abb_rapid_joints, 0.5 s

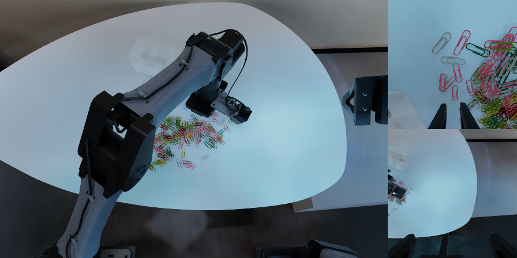R joints -12 75 98 -84 -5 -13, 270 -293 301, 47 -1 -88, 2 -100 2, 92. L joints -36 137 120 -71 0 83, 382 -26 33, 2 -1 -100, -87 48 -2, 19. Camera 60 6 695, 37 0 -93, 0 -100 0
T_ROB_R: MoveAbsJ [-12.5,75.4,98.0,-84.5,-4.6,-12.8], vmax, fine, tool0;
T_ROB_R: g_MoveTo 92.0;
T_ROB_L: MoveAbsJ [-36.0,136.8,119.8,-71.1,0.5,82.6], vmax, fine, tool0;
T_ROB_L: g_MoveTo 18.5;

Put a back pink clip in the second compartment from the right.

T_ROB_L: MoveAbsJ [-36.2,138.9,120.1,-71.5,0.5,82.7], vmax, fine, tool0;
T_ROB_L: g_MoveTo 18.9;
